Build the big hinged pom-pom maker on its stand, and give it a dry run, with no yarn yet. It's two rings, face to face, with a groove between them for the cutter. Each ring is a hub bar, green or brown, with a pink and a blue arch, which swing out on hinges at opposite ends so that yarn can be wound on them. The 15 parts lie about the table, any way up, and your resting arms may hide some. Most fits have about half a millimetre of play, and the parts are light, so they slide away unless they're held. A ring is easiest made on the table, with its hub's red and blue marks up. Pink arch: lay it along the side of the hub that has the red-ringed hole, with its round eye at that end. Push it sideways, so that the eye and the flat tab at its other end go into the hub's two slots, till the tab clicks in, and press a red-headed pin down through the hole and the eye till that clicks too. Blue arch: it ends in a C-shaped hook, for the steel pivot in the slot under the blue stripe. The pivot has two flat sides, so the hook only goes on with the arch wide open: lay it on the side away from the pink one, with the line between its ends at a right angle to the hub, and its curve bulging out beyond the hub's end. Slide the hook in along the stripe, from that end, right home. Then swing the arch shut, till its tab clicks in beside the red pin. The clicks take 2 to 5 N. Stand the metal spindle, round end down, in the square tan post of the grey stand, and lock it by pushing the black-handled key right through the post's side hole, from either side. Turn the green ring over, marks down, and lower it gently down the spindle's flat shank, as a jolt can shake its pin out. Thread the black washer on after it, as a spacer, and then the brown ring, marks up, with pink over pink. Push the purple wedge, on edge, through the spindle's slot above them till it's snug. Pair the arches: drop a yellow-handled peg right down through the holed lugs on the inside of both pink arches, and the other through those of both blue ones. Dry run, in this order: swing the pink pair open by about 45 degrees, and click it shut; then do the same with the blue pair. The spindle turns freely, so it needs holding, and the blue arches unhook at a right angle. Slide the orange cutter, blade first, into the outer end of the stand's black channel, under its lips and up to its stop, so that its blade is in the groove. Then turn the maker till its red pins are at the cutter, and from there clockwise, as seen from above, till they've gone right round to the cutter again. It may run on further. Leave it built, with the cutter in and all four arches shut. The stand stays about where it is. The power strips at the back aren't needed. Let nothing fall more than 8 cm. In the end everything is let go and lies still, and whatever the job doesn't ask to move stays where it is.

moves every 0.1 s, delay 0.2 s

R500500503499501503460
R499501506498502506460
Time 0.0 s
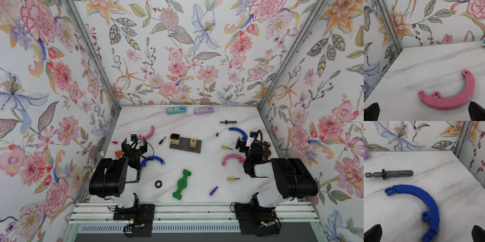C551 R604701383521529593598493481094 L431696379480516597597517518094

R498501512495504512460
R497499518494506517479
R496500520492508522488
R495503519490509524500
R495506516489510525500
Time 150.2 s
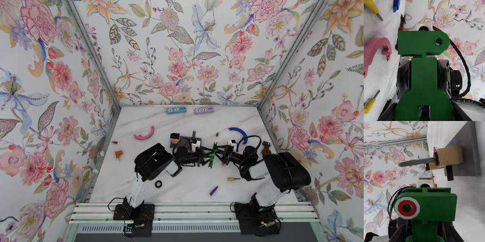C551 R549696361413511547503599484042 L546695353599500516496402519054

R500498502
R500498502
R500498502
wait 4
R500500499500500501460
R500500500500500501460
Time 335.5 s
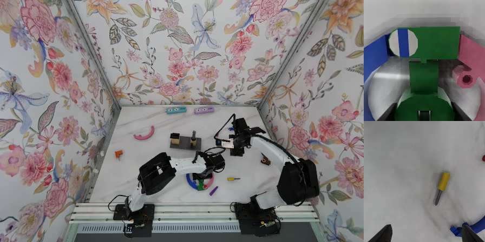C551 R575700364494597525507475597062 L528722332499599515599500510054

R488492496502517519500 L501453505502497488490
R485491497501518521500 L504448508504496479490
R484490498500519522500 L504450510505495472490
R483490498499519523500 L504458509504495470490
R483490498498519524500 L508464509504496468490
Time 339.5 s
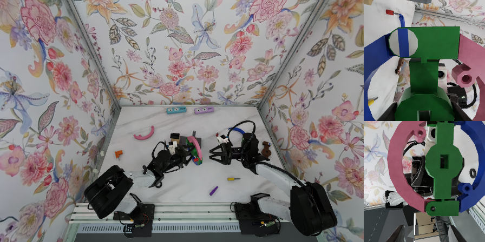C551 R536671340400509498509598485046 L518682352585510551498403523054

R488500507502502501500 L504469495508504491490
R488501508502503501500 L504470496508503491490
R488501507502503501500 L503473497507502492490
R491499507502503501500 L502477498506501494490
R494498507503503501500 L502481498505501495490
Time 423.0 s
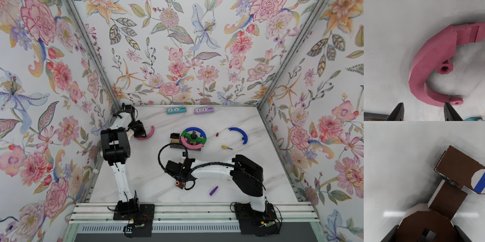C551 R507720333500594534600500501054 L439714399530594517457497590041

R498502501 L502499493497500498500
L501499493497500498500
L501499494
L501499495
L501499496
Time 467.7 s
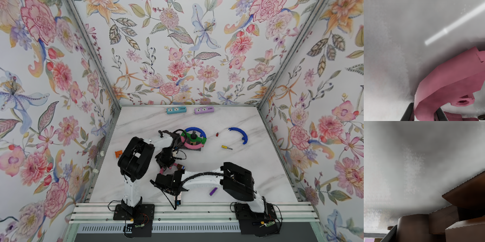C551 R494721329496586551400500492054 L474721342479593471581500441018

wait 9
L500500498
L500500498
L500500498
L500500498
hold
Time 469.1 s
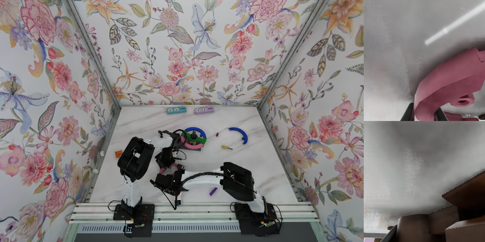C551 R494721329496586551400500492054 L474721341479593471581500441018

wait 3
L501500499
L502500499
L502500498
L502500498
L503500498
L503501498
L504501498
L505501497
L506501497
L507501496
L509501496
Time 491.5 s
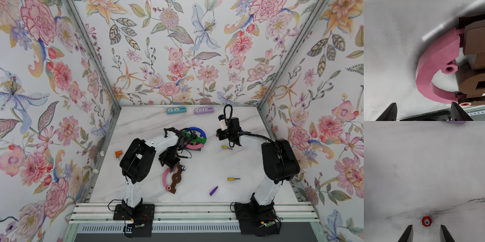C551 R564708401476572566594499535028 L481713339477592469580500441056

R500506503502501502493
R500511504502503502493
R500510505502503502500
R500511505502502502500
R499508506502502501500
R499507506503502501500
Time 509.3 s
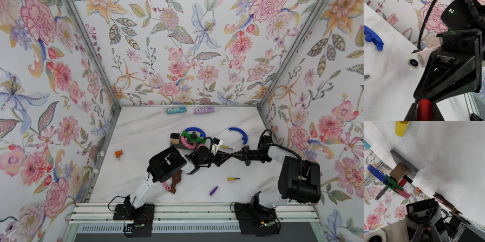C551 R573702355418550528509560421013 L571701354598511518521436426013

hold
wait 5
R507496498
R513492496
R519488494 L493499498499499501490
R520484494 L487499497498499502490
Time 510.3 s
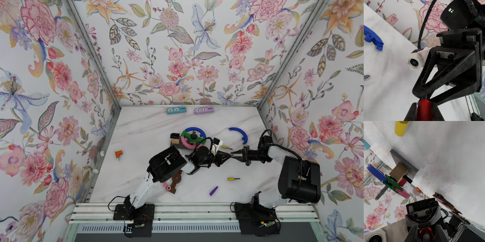C551 R574702355418550528510560421019 L571701354598511518520436426013

R514489498501496498520 L476497492495496507490
R508496500501493497520 L468486490493494509490
R507503508504489493511 L463476487492492512490
R510507514508486490500 L461476488491490514490
R513508519511483486500 L459487487488489517490
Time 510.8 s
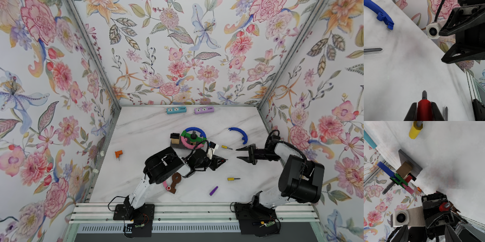C551 R580697355419550530511563423038 L564708349596521518528434430013

R514509521513482484500 L457501485485488521490
R513511520513481483500 L455509483483488523490
R514512519513481482500 L452511482482487524490
R510511511508486487500 L464511487486490518490
R511511512508485487500 L461511486486490519490
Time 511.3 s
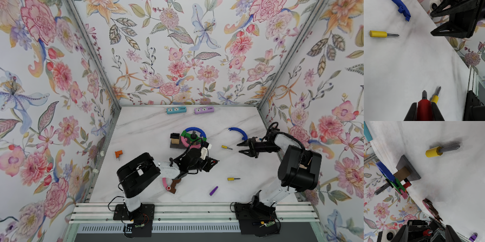C551 R585698364422557525534572440039 L548699343587541526548434442013

R512512514508484486500 L458513483485489520490
R510511512506487488500 L464509486487491516490
R510511513507486487500 L461505484487490516490
R511512514508485486500 L457507483486489519490
R510511513506488488500 L464505485488491516490
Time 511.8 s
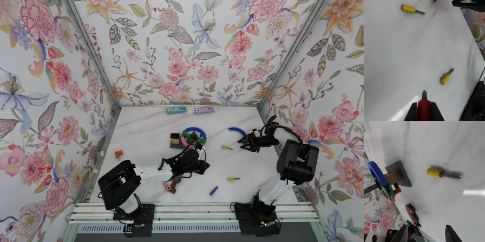C551 R589699371427564522552574457039 L537699338576559527564438455013

R512512515508487487500 L462500484488490516490
R513512516509486486500 L459497484488489517490
R511511514507488488500 L467494487491491513490
R512511516508487487500 L464492486490490514490
R513512518509485486500 L460494484489489517490
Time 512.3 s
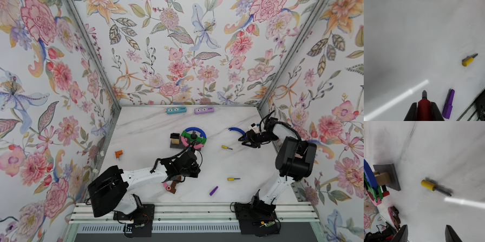C551 R592700377433571521567570477039 L523703332559577524580448471013

R512512516507488488500 L467493487491491514490
R512512517508487487500 L462492484490490515490
R513513518509485486500 L456493482489489517490
R512511517507488488500 L463492485491491514490
R513512519509487487500 L460491484490490516490
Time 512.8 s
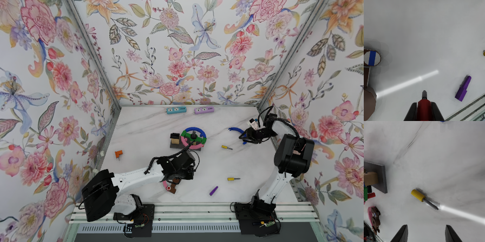C551 R595702382439577521578563496039 L513703327543588519590460483013

R514513519510485486500 L455492482489489518490
R512512517508488488500 L462492485491490515490
R513512521510487487500 L457492482490489516490
R514512523511486485500 L452492480489488518490
R512511519508488487500 L460490484492490515490
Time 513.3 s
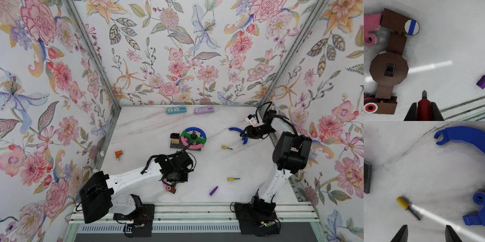C551 R599703389446581523584552516039 L502703321526596510596474493013

R513512522510487486500 L458491485492489516490
R515513523511486485500 L456493484491489517490
R517513527513483483500 L460500487492490515490
R518513531515482482500 L467507489494491512490
R518513531515482482500 L476510492496493509490
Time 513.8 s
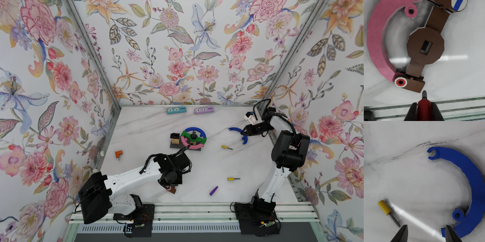C551 R602704394452584526586539533039 L492703316511599502599489502013

R517512530515482482500 L479512493497494508490
R514512524511487486500 L484507496499495506490
R512513521509489488500 L487503498499496505490
R510514519507491489500 L487500498499496505490
R509515518506492490500 L486499497499496505490
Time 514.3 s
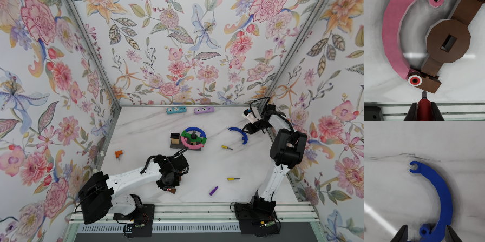C551 R607706403461586533581515557039 L487707314505600498600495506013

R508515517505493491500 L486499497499496505490
R507513514504496493500 L485499497498496506490
R506513512503497494500 L485499496498496506490
R505514511502498495500 L485499496498496506490
R503518509500499496500 L485499497498496506490
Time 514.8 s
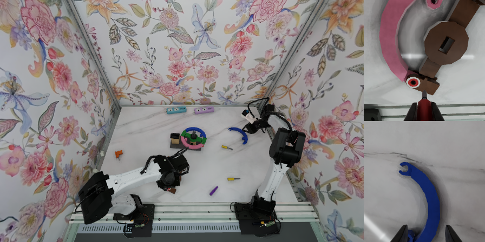C551 R609708407464586536576504565039 L488707315506600499600495506013

R503520508499499497500 L485499497498496506490
R502519506499500497500 L485499497498496506490
R503516505499500497500 L486498497499496505490
R503513504499501497500 L486498497499496505490
R502513502498501497500 L487498496499496505490
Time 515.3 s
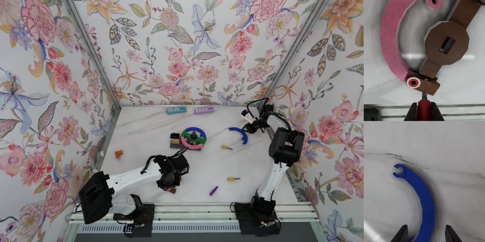C551 R609710409465585538575501566039 L487707315505600499600495507013

R502514501497501498500 L487498496498497505490
R502514500497501498500 L487498496498497505490
R502514500497501498500 L487498495498497505490
R502514500497501498500 L488498495498497505490
R502514500497501498500 L488498496498497504490
R502514500497501498500 L488498496498498504490
R502513500497501498500 L488498496499498504490
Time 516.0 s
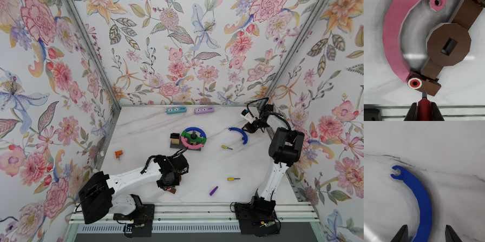C551 R609709410465585539575500566039 L487707315505600499600495508013

R501511500 L488498495498498504490
R501506500 L489498495498498504490
L489498495498498504490
L489498495499498504490
L489498495498498504490
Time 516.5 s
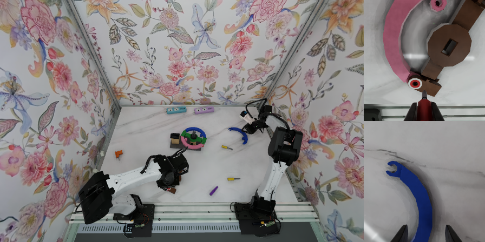C551 R610713410467587537575500566039 L487707315505600499600495508013

R498507501499500501493 L489498495498498504490
R497512502499500501493 L489498495498498504490
R497512502 L489498495498498504490
R497512502 L489498495499498504490
R497510502 L490498496499498504490
R498509503 L492498497499498503490
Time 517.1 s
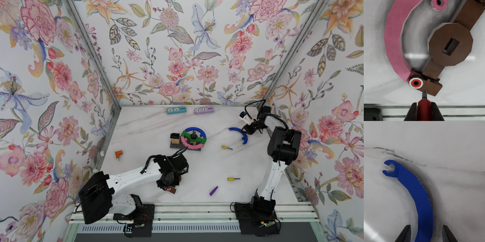C551 R609716410467587536575501566032 L486707315504600498600496508013

R498510503 L494498498
R498510503 L495498499
R499507502 L496498499
R499506501 L496498499
R499505501 L496498499
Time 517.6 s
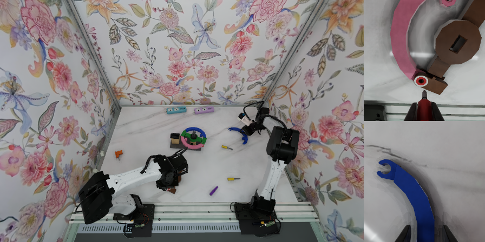C551 R608719411467587536574501567032 L485707314502600497600498509013

R499505501 L496498499
R499504501 L496498499
R499502500 L496498499
L497498500
L498498500
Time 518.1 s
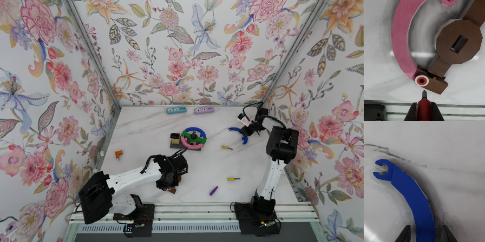C551 R608721411467587537574500567032 L485707314502600497600499509013

L499498501
L500498501
L500498501
L500498501
L501498501
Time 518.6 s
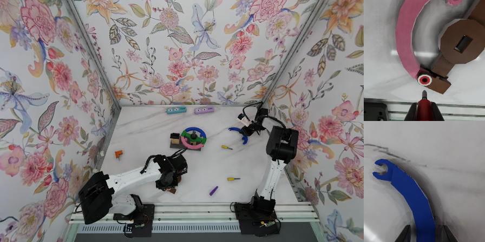C551 R608721411467587537575501566032 L484707314500600497600500510013

L501498501
hold
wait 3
R500500500500500500467 L501501501
R500500500500500500467 L501504501
R500500500500500500482 L500507501
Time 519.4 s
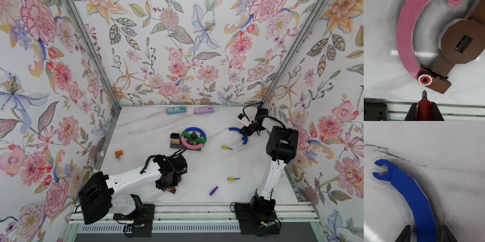C551 R608721411467587536575501566025 L484707314500600497599500510013

R500500500500500500482 L500510501
R500500501500500500482 L500511501
L501511501
L501511502
L501510501
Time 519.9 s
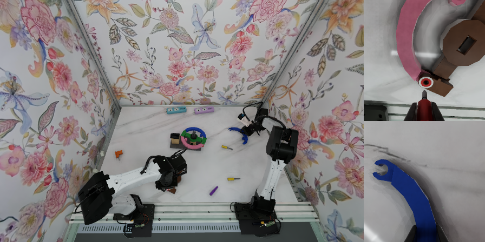C551 R608721411467587536575501566018 L484709314501600497599500510013

L500508501
L501506501
L500506500
L500506500
L500506500
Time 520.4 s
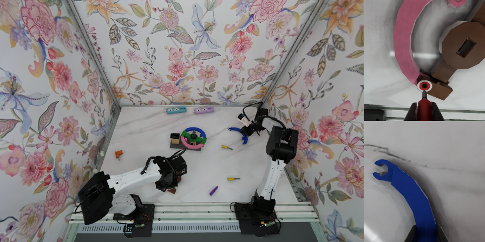C551 R608721411467587536575501566018 L484710314502600498599499510013

L500506500
L500506500
L499506500
L499506500
L499505499
L500505500
L500505500
L499505499
L499504499
L499504499
L499504499
L499504500
L499504499
L499504499
L499504500
L499504500
L500504500
L500504499
L500504499
L500503499
L499504499
L499504499
L500504499
L500503500
L500503500
L500503499
L500503499
L500503500
L500503500
L500503500
L500503500
L500503500
L500503500
L500502500
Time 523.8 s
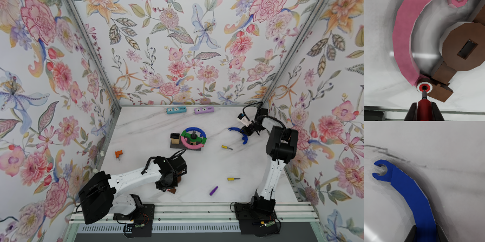C551 R608721411467587536575501566018 L484711314501600498599499511013

hold
hold
L499502499
hold
hold
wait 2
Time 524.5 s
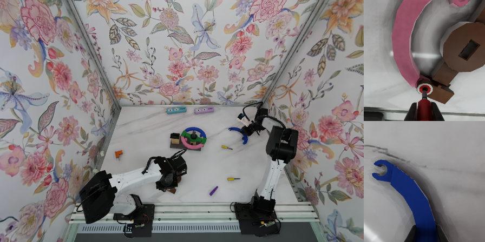C551 R608721411467587536575501566018 L484711314501600497599499511013

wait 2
L500501500
L500502500
L500502500
L500502500
L501502500
L501502500
L501502500
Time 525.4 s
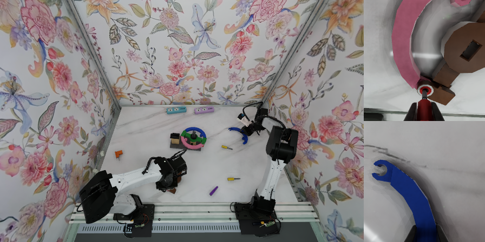C551 R608721411467587536575501566018 L484712314501600497599499511013

L500502500
hold
L500502499
hold
L500502499
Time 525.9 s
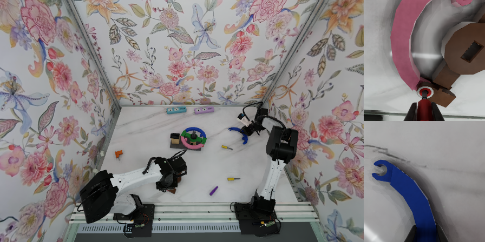C551 R608721411467587536575501566018 L484713314501600497599499511013

hold
hold
hold
hold
hold
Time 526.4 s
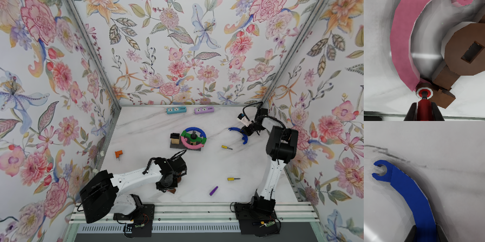C551 R608721411467587536575501566018 L484714314501600498599499511013

hold
hold
L500500498
L500500498
L500500498
L499500498
L499500498
L499500498
L499500498
L499500498
L499499498
L499499498
L499499498
L499499498
L499499498
L499499498
L499500498
L499500498
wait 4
L500499499
L500499499
L500499498
hold
hold
hold
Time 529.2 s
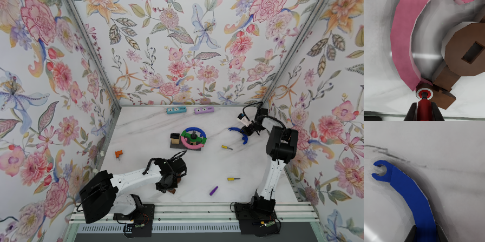C551 R608721411467587536575501566018 L484714314501600498599499511013

hold
L500500500
L500502500
L500503500
L500505499
L499506499
L499507499499500501490
L500506500
L501506501
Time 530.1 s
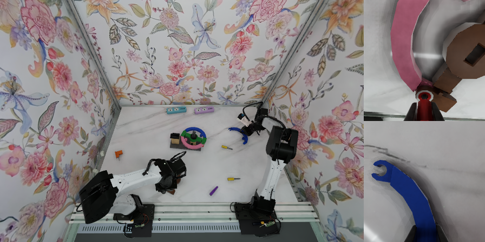C551 R608721411467587536575501566018 L483715313500600497599500511013

L501508501
L501508500
L501508500
L501507500499500501490
L501506501
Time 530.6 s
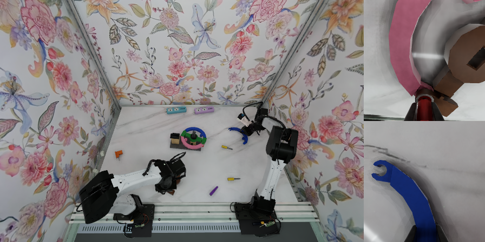C551 R608721411467587536575501566018 L482716312500600497599500511013

L501505501
L502504501
L502504501
L502504501
L502504501
L502504501
L502503501
L502503501
L502503501
L502503501
L502504501
L502503501
L501502501
L501500501500500500490
L501500501500500500540
L501500501500500500540
L501500501500500499530
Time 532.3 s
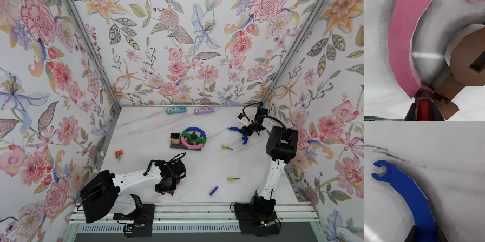C551 R608721411467587536575501566018 L482717312499600497599501511018

hold
hold
L502499501
L502499501
L502499501
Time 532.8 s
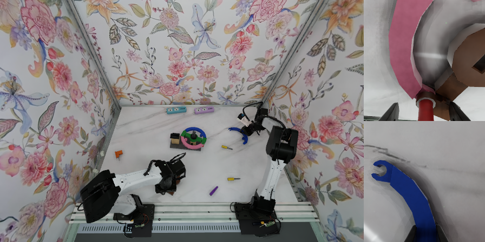C551 R608721411467587536575501566018 L482717312499600496599502511052

L502499501
L503498502
L503498502
L503498502
L503498501
L503498501
L503498501
L502498502
L502498502
L502498502
L502498501
L502498501
L503489501
L502472501
L502463501
L502468502
L498483499
L494494496499500503500
L496496497
L498496499
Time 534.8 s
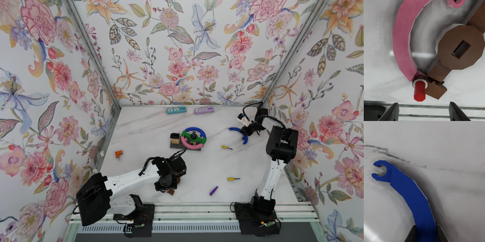C551 R608721411467587536575501566018 L483709313501600498599499511052

L499496501
L500496501
L500496502
L501496502
L501496502
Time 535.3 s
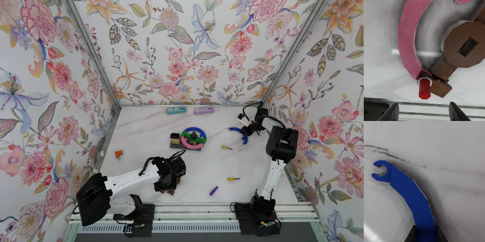C551 R608721411467587536575501566018 L482709312500600496599501511052

L501496502
L501496502
L501496502
L502496502
L502497503
L501498502
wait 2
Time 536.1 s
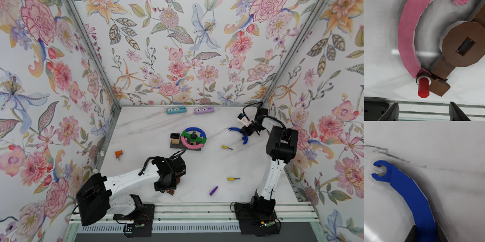C551 R608721411467587536575501566018 L482708312500600497599500511052

L505500507503500500524
L509500512505501500524
L517501522509502501513
L522503527511502501500
L524503529511503501500
